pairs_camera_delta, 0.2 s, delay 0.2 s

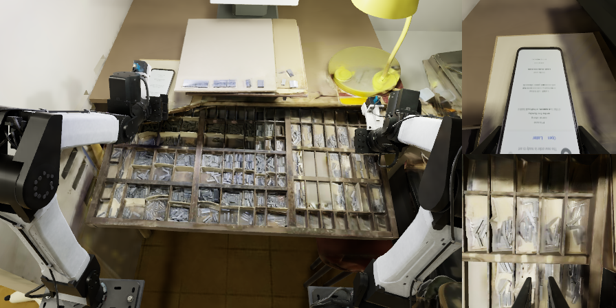R 369 -26 839, -2 9 100, 100 2 2, 18. L -222 -154 837, 8 -41 91, 99 10 -4, 77. Camera 736, 1 -58 -82

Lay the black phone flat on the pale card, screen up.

R: position x=+4 y=+20 z=+2 rotation rx=-3.9 ry=+1.2 rz=+0.6 grip=-1 | L: position x=-4 y=+1 z=+6 rotation rx=+1.1 ry=+0.3 rz=+0.3 grip=-10
